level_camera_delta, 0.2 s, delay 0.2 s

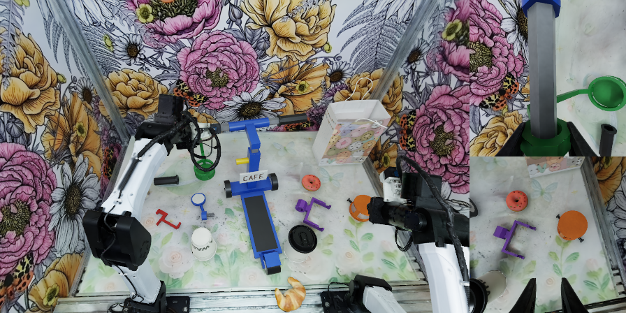R 407 622 325, 8 81 58, 99 1 -14, 26. L -130 567 581, 27 65 71, 11 71 -70, 43. Camera 860, 0 77 64, 100 0 0

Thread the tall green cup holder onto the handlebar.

R500500500500500500501 L507495500501500499487
